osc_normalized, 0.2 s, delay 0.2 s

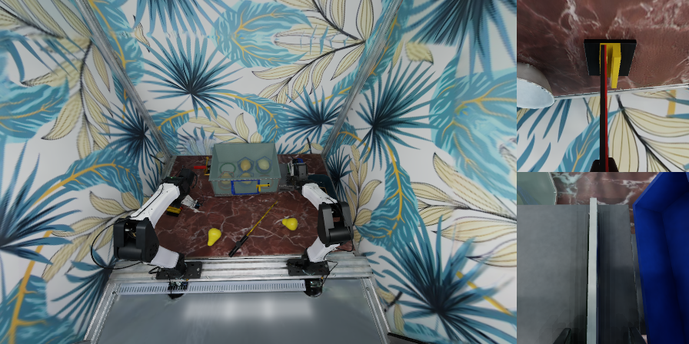R 458 -277 126, 71 -1 -71, 1 -100 2, 39. L 298 368 147, 15 55 -82, -97 24 -2, 5. Camera -105 -34 923, 60 -4 -80, -3 -100 3

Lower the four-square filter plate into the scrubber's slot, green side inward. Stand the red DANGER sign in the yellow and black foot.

[-0.131, -0.021, 0.122, 0.047, -0.044, -0.005, 0.15, -0.003, -0.001, -0.001, 0.000, 0.000, 0.000, 1.00]
